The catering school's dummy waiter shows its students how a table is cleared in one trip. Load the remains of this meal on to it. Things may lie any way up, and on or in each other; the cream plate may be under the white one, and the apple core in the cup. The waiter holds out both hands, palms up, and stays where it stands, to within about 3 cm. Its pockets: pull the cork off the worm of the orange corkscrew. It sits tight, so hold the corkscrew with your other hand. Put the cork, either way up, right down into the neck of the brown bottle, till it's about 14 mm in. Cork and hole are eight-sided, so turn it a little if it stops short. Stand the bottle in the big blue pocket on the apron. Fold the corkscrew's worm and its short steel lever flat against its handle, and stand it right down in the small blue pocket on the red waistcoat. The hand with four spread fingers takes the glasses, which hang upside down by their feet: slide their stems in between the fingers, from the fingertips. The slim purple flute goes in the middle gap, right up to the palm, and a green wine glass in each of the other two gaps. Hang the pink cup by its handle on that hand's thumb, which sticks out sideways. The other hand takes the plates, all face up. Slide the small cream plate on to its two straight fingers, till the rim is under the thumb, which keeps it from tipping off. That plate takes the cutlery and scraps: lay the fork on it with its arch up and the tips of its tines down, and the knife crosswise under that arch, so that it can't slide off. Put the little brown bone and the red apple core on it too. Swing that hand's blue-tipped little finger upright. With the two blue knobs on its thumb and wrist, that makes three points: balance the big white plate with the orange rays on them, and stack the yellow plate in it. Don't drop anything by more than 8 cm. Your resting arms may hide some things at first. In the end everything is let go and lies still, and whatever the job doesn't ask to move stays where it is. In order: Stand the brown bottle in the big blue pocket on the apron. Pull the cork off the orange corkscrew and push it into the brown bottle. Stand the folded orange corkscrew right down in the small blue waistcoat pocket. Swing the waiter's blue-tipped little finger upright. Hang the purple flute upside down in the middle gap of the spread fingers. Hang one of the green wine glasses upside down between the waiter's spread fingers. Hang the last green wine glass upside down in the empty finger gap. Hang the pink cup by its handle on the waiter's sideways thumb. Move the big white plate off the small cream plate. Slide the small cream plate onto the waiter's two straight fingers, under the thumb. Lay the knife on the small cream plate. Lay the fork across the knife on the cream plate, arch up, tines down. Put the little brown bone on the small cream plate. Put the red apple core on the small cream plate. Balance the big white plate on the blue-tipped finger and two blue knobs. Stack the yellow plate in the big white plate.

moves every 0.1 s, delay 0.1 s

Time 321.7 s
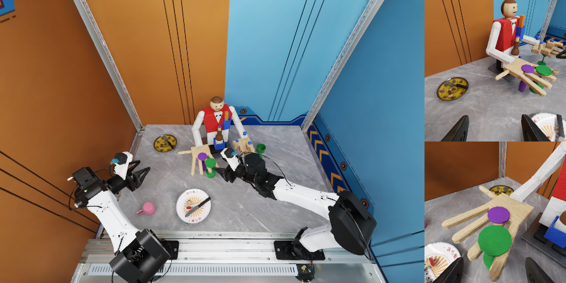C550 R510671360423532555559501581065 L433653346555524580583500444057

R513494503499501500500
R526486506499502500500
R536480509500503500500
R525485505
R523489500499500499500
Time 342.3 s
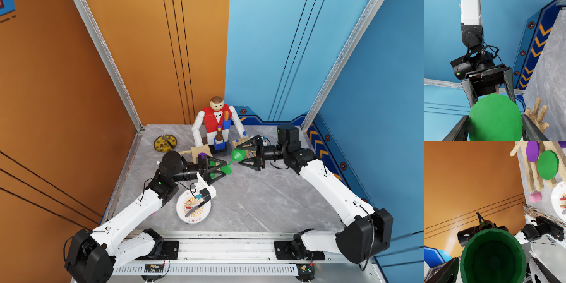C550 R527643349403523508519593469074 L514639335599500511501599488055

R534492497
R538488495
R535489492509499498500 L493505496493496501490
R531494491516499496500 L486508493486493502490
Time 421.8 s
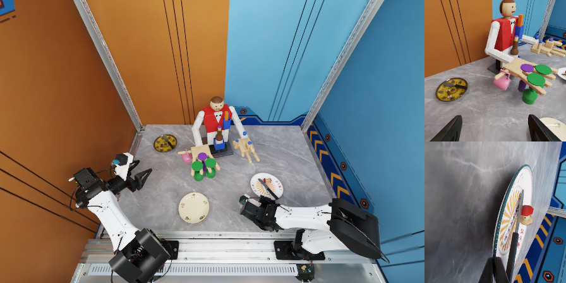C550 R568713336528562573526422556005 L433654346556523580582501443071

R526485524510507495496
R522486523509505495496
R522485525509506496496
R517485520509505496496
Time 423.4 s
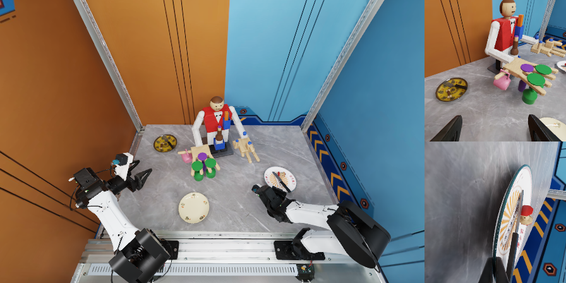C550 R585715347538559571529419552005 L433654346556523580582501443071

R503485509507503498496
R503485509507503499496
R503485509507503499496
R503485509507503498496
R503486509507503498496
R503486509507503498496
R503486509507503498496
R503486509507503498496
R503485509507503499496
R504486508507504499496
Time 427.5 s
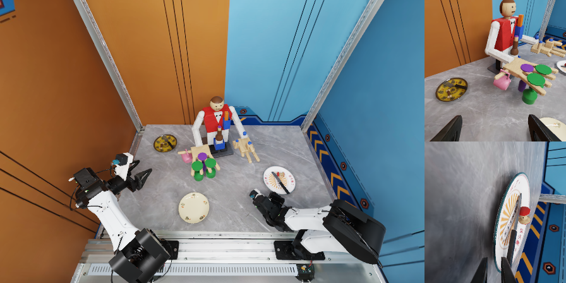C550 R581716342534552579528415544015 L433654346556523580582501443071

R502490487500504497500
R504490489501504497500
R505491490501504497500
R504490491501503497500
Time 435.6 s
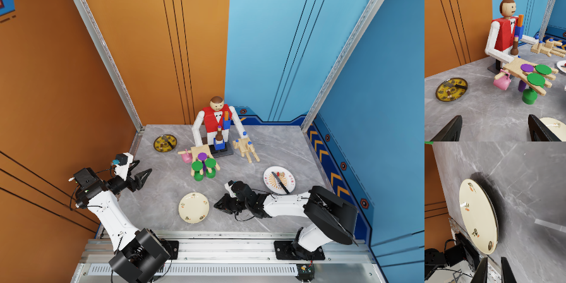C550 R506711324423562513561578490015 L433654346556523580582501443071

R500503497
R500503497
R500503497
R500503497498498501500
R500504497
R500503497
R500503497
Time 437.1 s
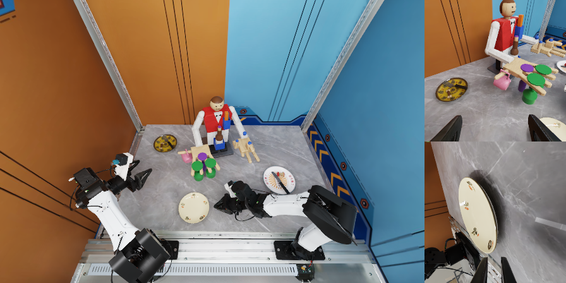C550 R506712323422562511561578490015 L433654346556523580582501443071

hold
hold
R491506501
R485512501
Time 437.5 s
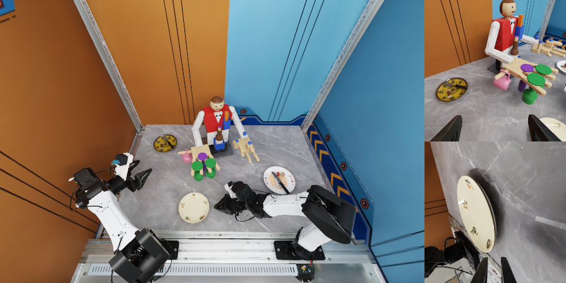C550 R506712323422562510561579490015 L433654346556523580582501443071

R484512501
R481505503
R477496507504500504500
R477494509505500505500
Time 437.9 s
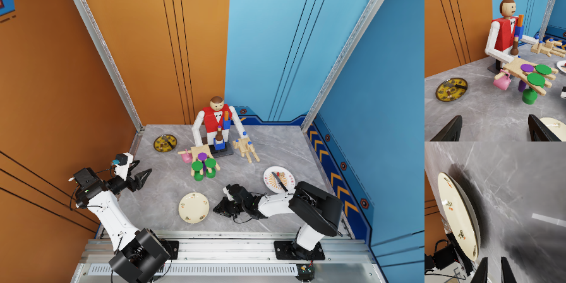C550 R504719322424564507563576488015 L433654346556523580582501443071

R482494508504501504500
R485495506503501503500
R484494506503501503500
R483496506503501502500
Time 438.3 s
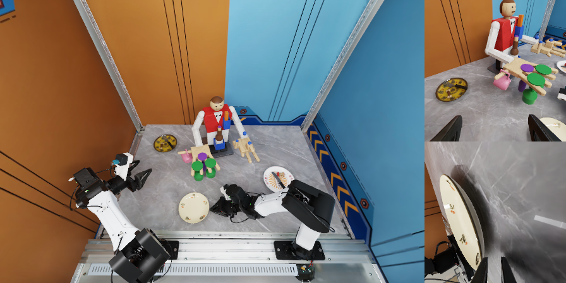C550 R501721323423563508562578489015 L433654346556523580582501443071

R484497505503501502500
R484497505503501502500
R486496505503501502500
R489496504
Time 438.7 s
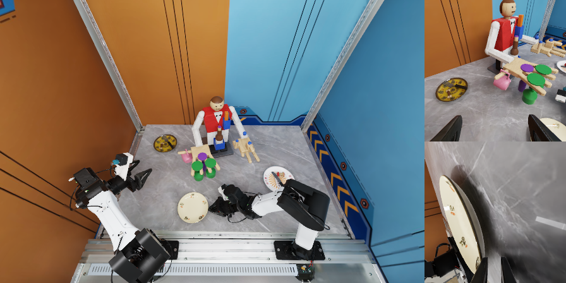C550 R498721323422562509561578489015 L433654346556523580582501443071

R491496504
R492496504
R493496503
R493496503
R493496503
R493496503
R493496503
R493496503
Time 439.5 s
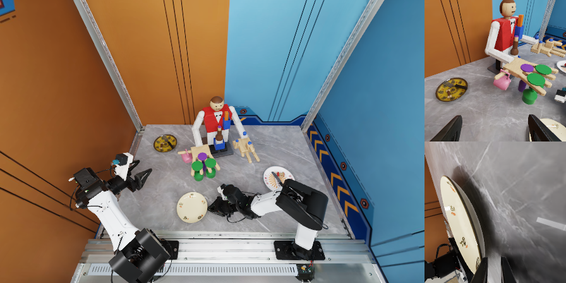C550 R497721324422562509561579489015 L433654346556523580582501443071

R494496503
R496497502
R498497501
hold
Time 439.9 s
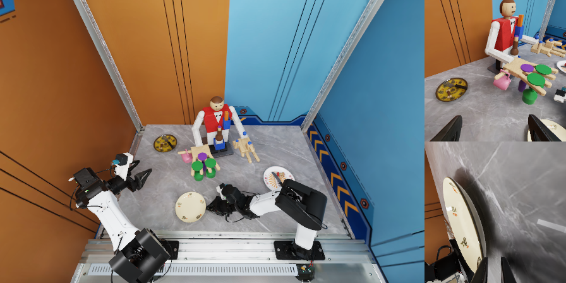C550 R496721324422561510561579490015 L433654346556523580582501443071

hold
R499499500500500500485
R499499500500499500485
hold
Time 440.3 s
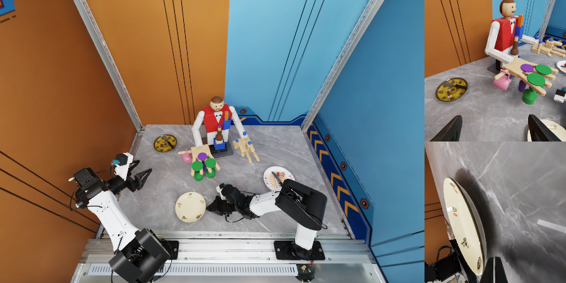C550 R496720325422561511561579490002 L433654346556523580582501443071

hold
R502502499
R502502499
R502502499
R502502499
R502502499
R502501499
R502501499
R502501499
R501501499
R501501499
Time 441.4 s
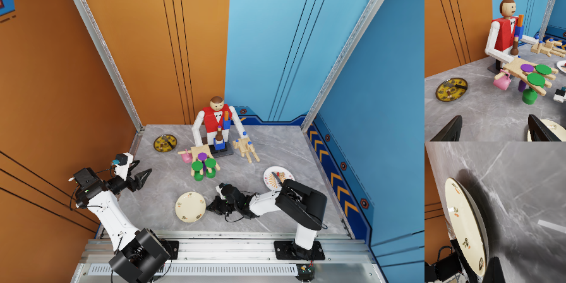C550 R495720325422561511561579490000 L433654346556523580582501443071

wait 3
R501501499500500500517
R501501499500500500517
R501500499500500500513
hold
hold
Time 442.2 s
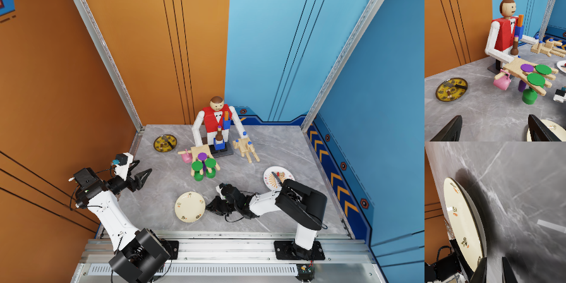C550 R496720325422562510561579490017 L433654346556523580582501443071

hold
R512492499
R523484497
R532476494
R535471495
R525480496
R516495494
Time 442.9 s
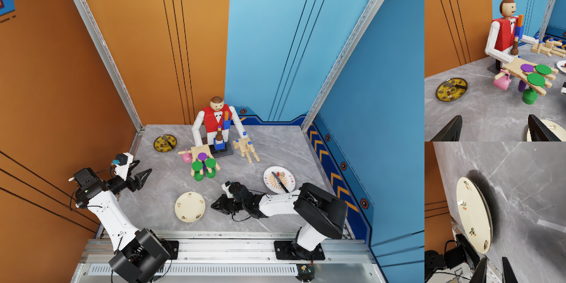C550 R503712324421560512559580491017 L433654346556523580582501443071

R509506493497498497500
R508508494497499497500
R506506495
R506504497
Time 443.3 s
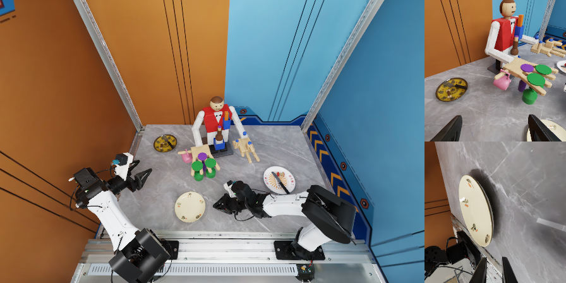C550 R505711323421561511560580491017 L433654346556523580582501443071

R505504497
R505503497
R505503497
R505503497
R505503498
R505503498
R505503497
R505503498
R505503498
R505503498
R505503497
R505503498
R504502498
R503501499
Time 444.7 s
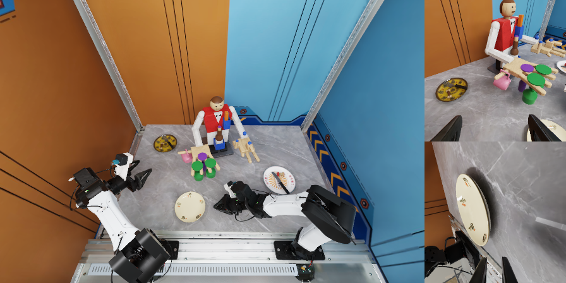C550 R505712323422561510561579491017 L433654346556523580582501443071

R503501498
R503501498
R503501499
R503501499
R503501498
R503501498
R503501499
R503501499
R503501499
R503501499
R503501498
R502500499
hold
R500498500
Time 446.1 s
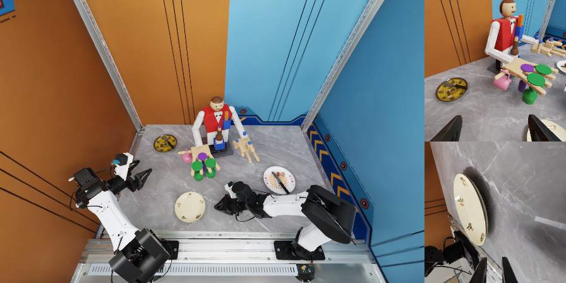C550 R506713323422562510561578490017 L433654346556523580582501443071

R500498500
hold
R500498500
R500498500
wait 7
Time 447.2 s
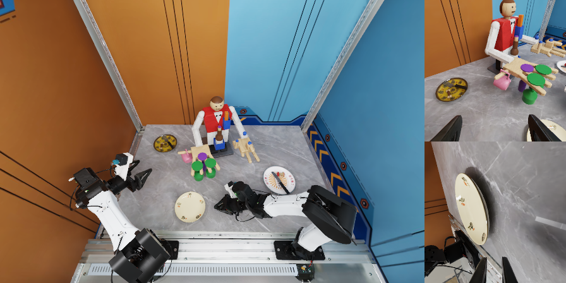C550 R506712323422562510561579490017 L433654346556523580582501443071

hold
R487504501
R476508503500502500500
R475508504
R471507506501503501500
R472504509502503503500
R471504510502503503500
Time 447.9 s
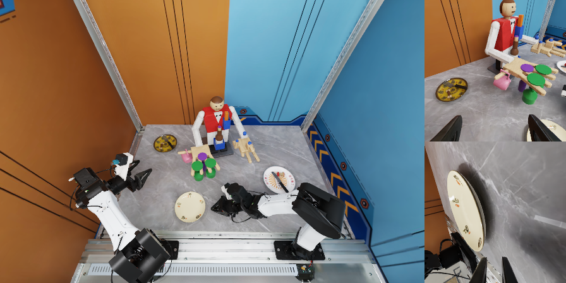C550 R501716322423563509562577489017 L433654346556523580582501443071

R477503509502503503500
R480502507501503502500
R482502507501502502500
R481503506501502502500
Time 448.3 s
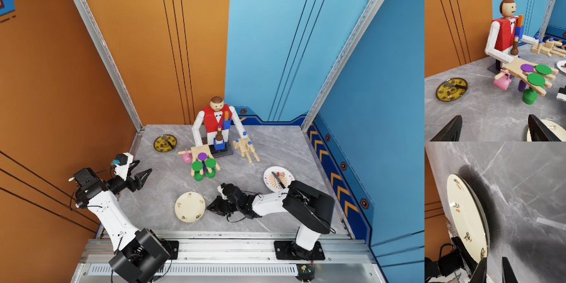C550 R497718323423563510562578489017 L433654346556523580582501443071

R483505506
R483505505
R483505505
R484503505
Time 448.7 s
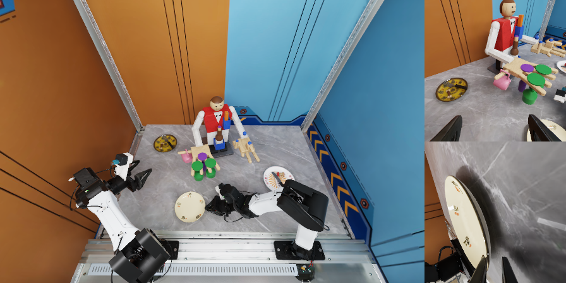C550 R494720324423563510562578489017 L433654346556523580582501443071

R487501504
R489500504
R490500504
R490500504
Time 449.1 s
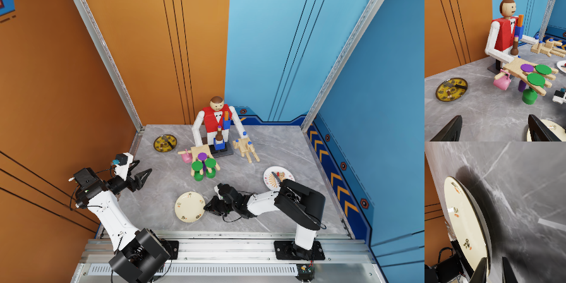C550 R493720324422562510561578489017 L433654346556523580582501443071

R491500503
R491501504
R491501503
R491501504
R491501503
R491501503
R491501503
R491501503
R491501503
R493501503
R496500503
R498500502
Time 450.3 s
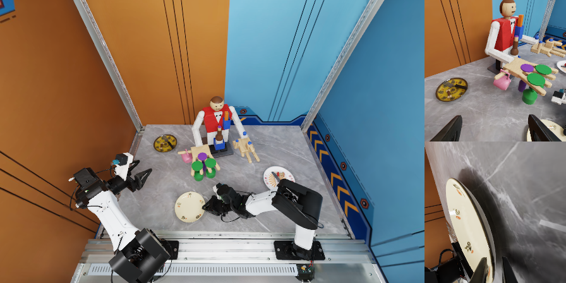C550 R491720325422562511561579489017 L433654346556523580582501443071

hold
hold
R499500501500500500483
R499500500500500500483
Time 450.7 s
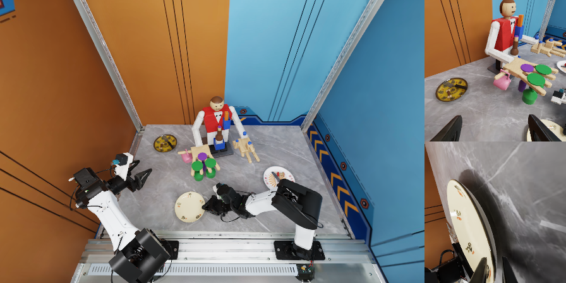C550 R491720325422561512560579489011 L433654346556523580582501443071

R499500500500500500495
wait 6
R500488500
R500477500
R505461499500501500496
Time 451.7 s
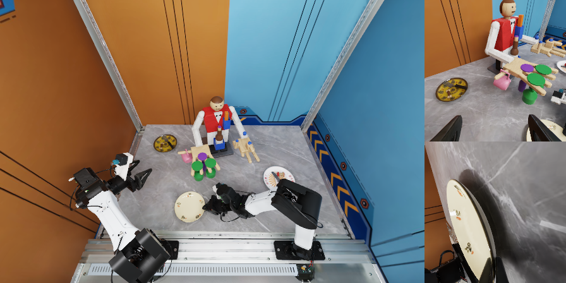C550 R491720325422562512561578488005 L433654346556523580582501443071

R509446499500502501496
R519443499501504504496
R527448500501506505496
R536461499500508504496
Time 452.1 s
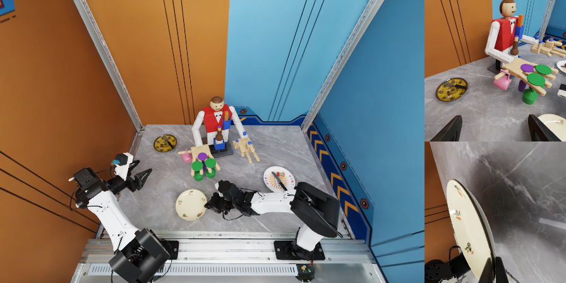C550 R494708324423563513561578487005 L433654346556523580582501443071

R533481498498507501496
R537489497497508500496
R539489496497509500496
R546485495498510501496
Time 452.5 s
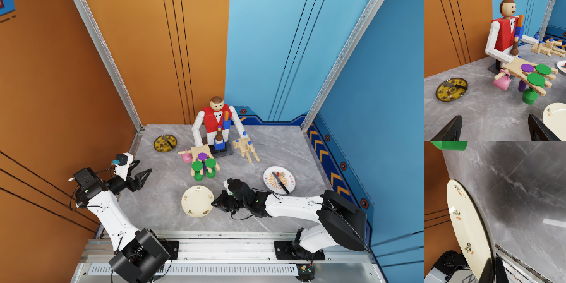C550 R504701323424562517559578481005 L433654346556523580582501443071

R534483498500508502496
R534486499500509502496
R538492497498509501496
R548496495497511499496
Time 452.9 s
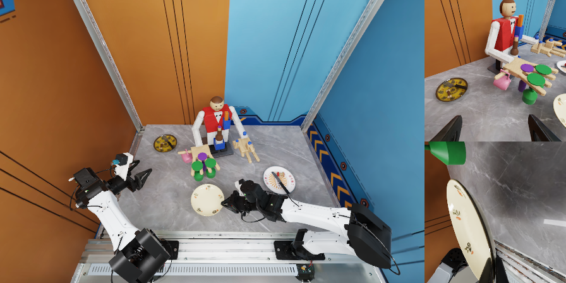C550 R514697322425562523557578475005 L433654346556523580582501443071

R537495496498509500496
R536496496498510499496
R539499496497512498496
R548500495496515497496
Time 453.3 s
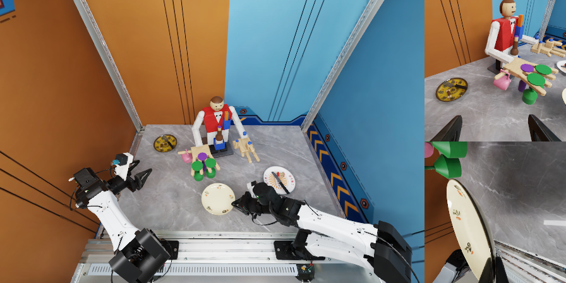C550 R526695320428563529554578468005 L433654346556523580582501443071

R538501497497512498496
R538500497496513497496
R541500497494514496496
R544497497494516496496
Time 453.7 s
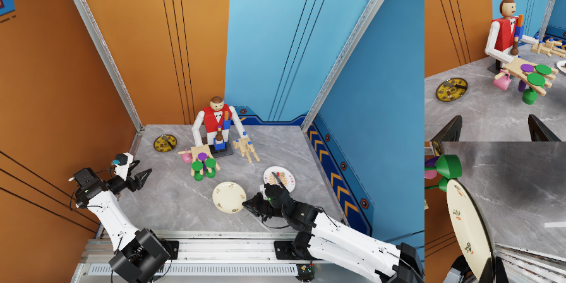C550 R537693319433565536551575459005 L433654346556523580582501443071

R548485499495519496496
R550476500495522496496
R551465506496524496496
R550461510497526496496
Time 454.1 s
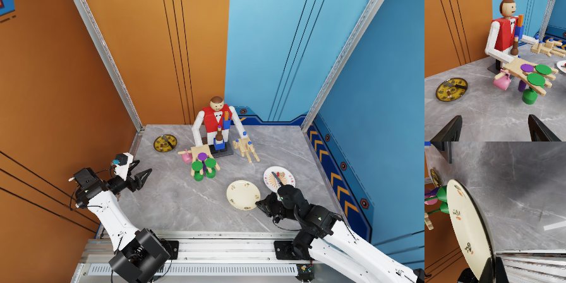C550 R551688319444570545544571445005 L433654346556523580582501443071

R542467518498523495496
R532477521498519494496
R524485523499515494496
R517488518500510496496
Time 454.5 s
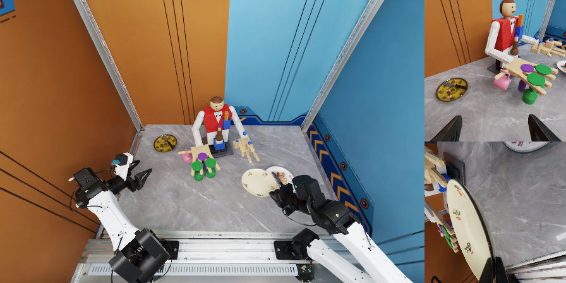C550 R563678325460573555531568433005 L433654346556523580582501443071

R510488518503506498496
R505488518505503499496
R501489518505501500496
R499488519506500500496
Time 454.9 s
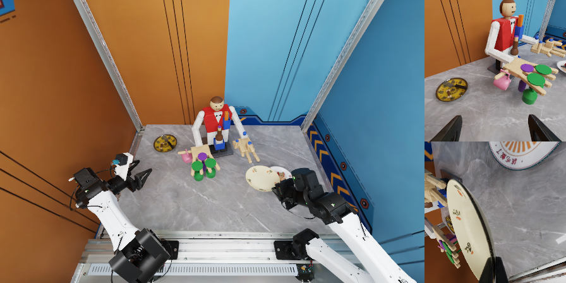C550 R566678330467577554529563428005 L433654346556523580582501443071

R498485518508499501496
R496483517509499502496
R497484516508499502496
R497483516508499503496
